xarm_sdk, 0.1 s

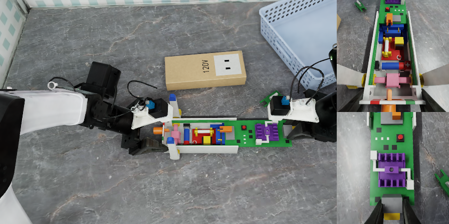R 305 -192 53, 0 48 -87, 100 2 1, 26. L 301 96 37, 1 -78 -63, -100 -1 0, 72. Camera -1 5 713, 47 11 -88, 6 -99 -9
right.set_servo_cartesian([305.5, -191.8, 53.4, 179.4, -29.0, 91.2])
right.set_gripper_position(239)
left.set_servo_cartesian([301.4, 96.5, 36.8, -179.6, -51.3, -89.6])
left.set_gripper_position(665)

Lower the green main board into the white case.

right.set_servo_cartesian([304.6, -184.8, 52.4, 179.8, -29.4, 91.0])
right.set_gripper_position(145)
left.set_servo_cartesian([300.7, 99.3, 33.0, -180.3, -50.0, -88.8])
left.set_gripper_position(567)
